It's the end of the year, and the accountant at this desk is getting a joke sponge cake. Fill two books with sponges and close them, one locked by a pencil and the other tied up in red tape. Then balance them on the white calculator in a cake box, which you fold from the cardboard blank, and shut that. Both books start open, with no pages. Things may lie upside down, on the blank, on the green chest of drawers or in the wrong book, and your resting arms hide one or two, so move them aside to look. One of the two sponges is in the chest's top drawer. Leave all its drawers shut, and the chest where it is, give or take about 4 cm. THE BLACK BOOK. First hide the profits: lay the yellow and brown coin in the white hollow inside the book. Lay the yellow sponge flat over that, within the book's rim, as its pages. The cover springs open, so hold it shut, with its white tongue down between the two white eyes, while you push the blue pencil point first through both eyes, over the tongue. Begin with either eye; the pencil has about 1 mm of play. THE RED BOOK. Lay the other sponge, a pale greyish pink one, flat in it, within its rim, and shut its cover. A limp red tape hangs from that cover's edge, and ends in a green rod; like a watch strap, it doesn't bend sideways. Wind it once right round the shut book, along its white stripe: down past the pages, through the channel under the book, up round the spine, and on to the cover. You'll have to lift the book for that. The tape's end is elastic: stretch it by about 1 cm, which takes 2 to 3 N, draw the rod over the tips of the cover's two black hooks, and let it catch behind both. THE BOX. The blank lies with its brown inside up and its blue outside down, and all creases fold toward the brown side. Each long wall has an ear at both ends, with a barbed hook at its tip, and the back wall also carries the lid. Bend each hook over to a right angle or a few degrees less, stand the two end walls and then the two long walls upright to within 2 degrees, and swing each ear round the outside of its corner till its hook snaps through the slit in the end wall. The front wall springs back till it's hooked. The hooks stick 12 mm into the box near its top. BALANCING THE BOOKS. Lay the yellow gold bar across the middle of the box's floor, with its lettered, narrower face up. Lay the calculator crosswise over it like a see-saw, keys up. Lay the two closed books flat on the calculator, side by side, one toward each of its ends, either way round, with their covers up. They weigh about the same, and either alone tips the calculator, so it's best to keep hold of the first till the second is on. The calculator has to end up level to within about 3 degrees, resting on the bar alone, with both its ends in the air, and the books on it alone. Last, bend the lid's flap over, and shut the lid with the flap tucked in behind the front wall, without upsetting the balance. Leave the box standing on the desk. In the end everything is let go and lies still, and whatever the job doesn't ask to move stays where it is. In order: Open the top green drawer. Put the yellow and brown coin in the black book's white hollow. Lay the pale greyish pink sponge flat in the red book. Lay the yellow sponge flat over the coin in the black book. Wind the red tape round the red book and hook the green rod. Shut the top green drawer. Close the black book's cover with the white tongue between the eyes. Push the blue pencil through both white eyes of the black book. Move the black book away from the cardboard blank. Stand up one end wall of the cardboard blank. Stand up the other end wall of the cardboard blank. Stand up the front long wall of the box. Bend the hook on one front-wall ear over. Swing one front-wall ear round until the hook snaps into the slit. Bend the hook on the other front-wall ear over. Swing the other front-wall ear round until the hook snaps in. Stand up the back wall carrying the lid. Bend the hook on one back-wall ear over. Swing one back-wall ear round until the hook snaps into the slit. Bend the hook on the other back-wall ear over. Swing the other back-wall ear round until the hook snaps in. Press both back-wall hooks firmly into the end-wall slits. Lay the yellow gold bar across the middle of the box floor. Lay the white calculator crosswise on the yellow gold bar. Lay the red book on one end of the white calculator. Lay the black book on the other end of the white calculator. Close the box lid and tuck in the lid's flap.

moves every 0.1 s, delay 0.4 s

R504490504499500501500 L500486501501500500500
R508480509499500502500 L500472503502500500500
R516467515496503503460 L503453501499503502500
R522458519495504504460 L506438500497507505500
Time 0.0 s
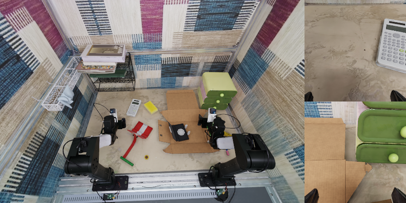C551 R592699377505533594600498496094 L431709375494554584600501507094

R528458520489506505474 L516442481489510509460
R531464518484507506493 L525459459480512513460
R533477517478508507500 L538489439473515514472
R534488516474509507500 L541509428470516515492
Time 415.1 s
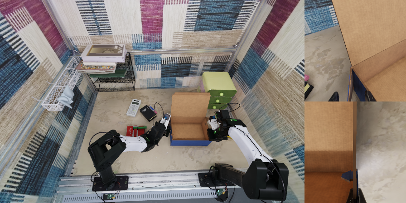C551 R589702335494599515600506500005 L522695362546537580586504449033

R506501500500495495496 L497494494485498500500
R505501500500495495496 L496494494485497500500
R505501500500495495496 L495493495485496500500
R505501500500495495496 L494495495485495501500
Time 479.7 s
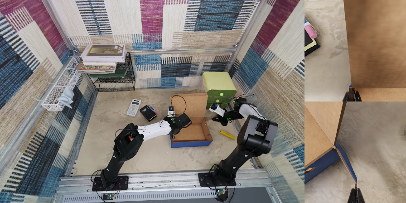C551 R602702369453583529558504582002 L526704365496574567600500505005

R503498500502530497499
R503498500502530497499
R503499499501530497499
R503498500501531497499
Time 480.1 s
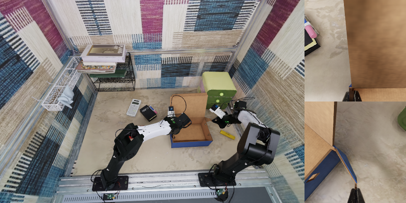C551 R601702366462583540575504566002 L526704365496574567600500505005

R504498500502531497499
R504498499502531497499
R505498498502531497499
R505498499502532497499
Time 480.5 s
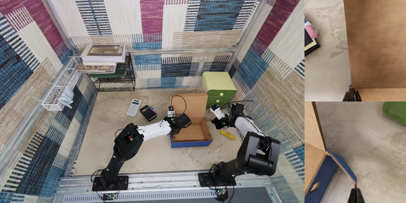C551 R600702365474584548590503544002 L526704366496574567600500505005

R505498498502532498499
R505498497503532498499
R506498496502532498499
R506499495502532498499
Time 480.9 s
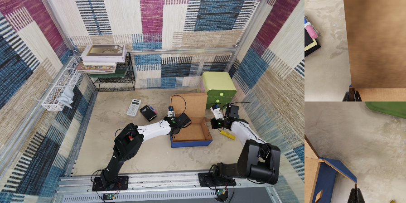C551 R598702365488584553598503519002 L526704366496574567600500506005

R506500494501532497499
R506502493500533497499
R507502493500525497499
R508501494500517497499
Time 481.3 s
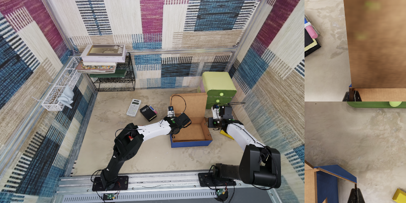C551 R597702364503584554600502492002 L526704366496574567600500506005

R508501497500510498499
R507500499501506499499
R507500498501505499499
R506500498501505498499
